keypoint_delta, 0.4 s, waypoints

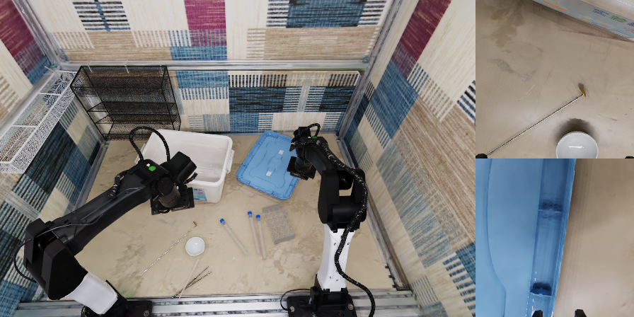R 243 819 579, 9 97 21, 93 0 -36, 21. L -201 716 391, -5 97 24, 98 0 20, 82. Camera 886, 0 77 63, 100 0 0

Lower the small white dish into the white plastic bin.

R500500500496500502504500499 L506546457537499421550502565
